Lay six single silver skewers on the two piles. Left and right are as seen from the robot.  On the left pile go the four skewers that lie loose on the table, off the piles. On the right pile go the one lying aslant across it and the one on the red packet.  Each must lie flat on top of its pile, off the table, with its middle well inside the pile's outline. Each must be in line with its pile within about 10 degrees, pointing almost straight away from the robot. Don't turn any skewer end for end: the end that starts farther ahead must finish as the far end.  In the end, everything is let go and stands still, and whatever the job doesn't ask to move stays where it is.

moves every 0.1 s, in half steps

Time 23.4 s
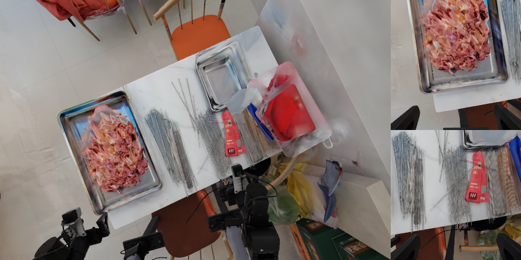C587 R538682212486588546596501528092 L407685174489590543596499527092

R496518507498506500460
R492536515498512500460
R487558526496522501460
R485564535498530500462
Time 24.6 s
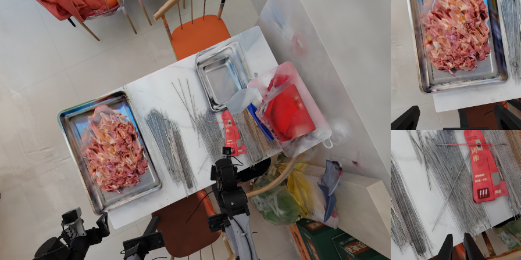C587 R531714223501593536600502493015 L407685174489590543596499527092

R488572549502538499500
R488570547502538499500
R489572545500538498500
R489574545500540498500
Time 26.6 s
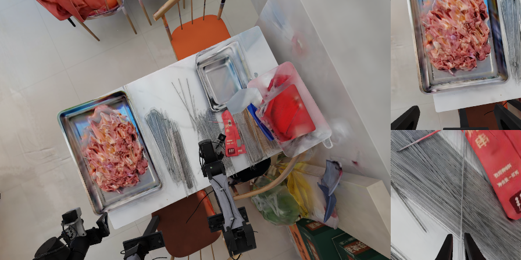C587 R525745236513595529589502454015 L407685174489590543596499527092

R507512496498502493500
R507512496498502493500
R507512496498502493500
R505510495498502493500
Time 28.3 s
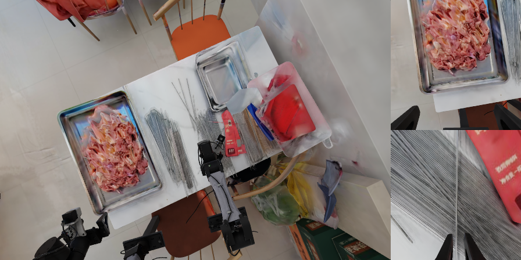C587 R526753234517595527588498453015 L407685174489590543596499527092

R500512510
R498512510
R498512508
R500514506
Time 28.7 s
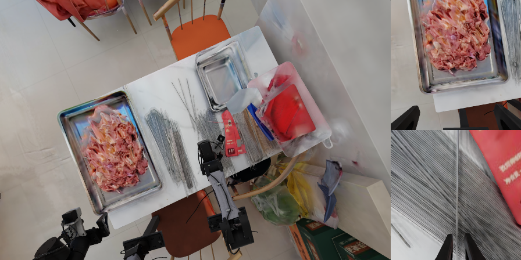C587 R526755234517595527588498453015 L407685174489590543596499527092

R500514508
R500510508
R500506508
R498500508
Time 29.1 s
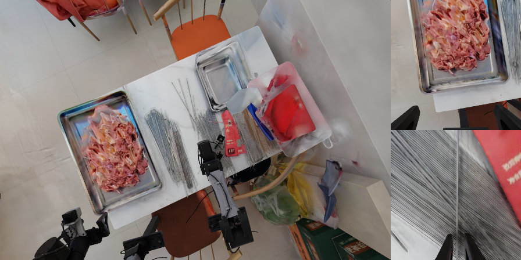C587 R526756234517595527588498453015 L407685174489590543596499527092

R498500508
R499500506
R500500506
hold
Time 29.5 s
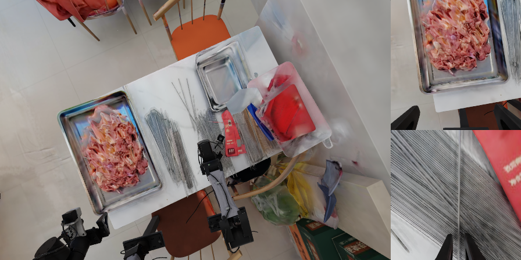C587 R526756235516595528588499453015 L407685174489590543596499527092

hold
R498504501
R498506501
R498506500
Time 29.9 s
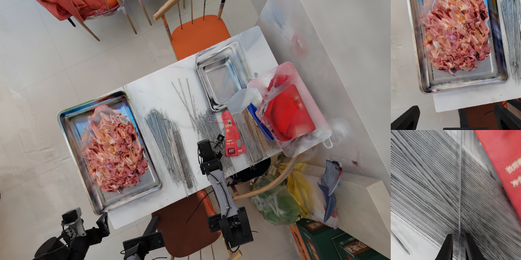C587 R526757235516594528588499453015 L407685174489590543596499527092

R498504500
hold
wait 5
R499504498
R499508498
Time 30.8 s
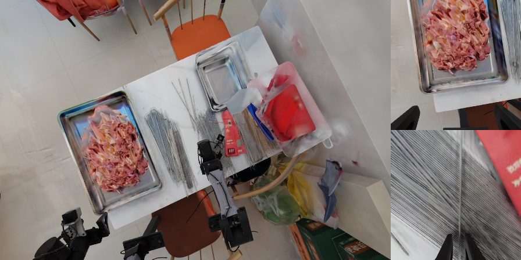C587 R526757235516594528588499453015 L407685174489590543596499527092

R498508500
R498504500
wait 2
R498504501
R498506501
R498506501
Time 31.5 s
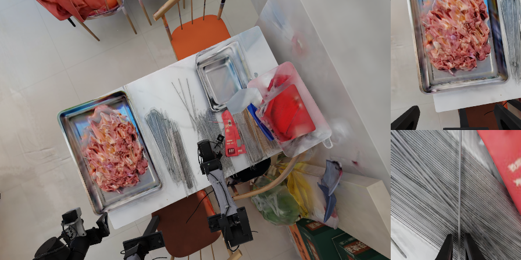C587 R526758235516595528588499453015 L407685174489590543596499527092

R498506501
R498506500
R499506498
R499506498
R499506498
R499506498
R499506496
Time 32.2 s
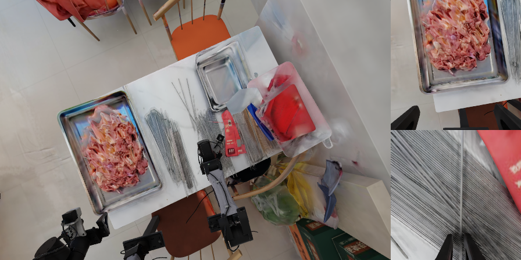C587 R525758236516594529588499453015 L407685174489590543596499527092

R501506496
R501506496
R501506496
R499506496
R499506496
R500506498498500500495
R500506500498500500495
R500504500498500500493
R498504500498500500494
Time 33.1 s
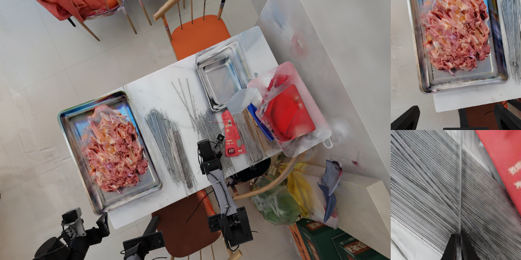C587 R526758236517594529588499453005 L407685174489590543596499527092

R498504500498500500495
hold
R498486500
R498470500
R498452500
R500432502500500502504
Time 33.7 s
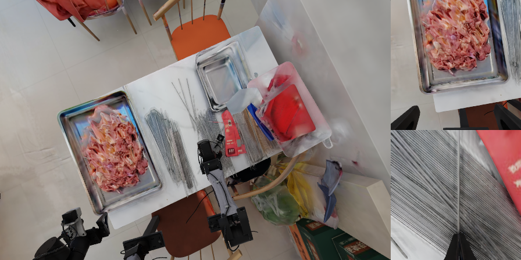C587 R526758235516595528588499453002 L407685174489590543596499527092

R499434504
R500440506
R500444506
R500446510508500500500
